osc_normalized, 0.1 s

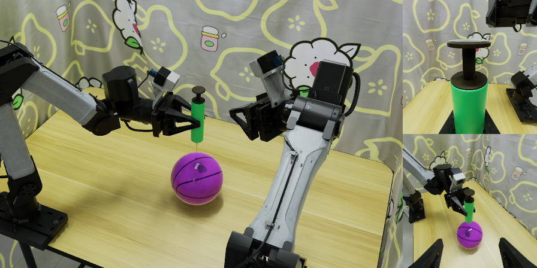R 173 -170 367, 42 85 -33, 90 -44 0, 70. L 234 -36 253, 9 -100 4, -100 -8 2, 30. Camera -552 -379 907, 72 30 -63, 40 -92 1

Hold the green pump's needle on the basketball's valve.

[0.000, 0.000, 0.000, 0.000, 0.000, 0.000, -0.44, 0.003, -0.002, -0.017, 0.006, 0.005, 0.008, 1.00]
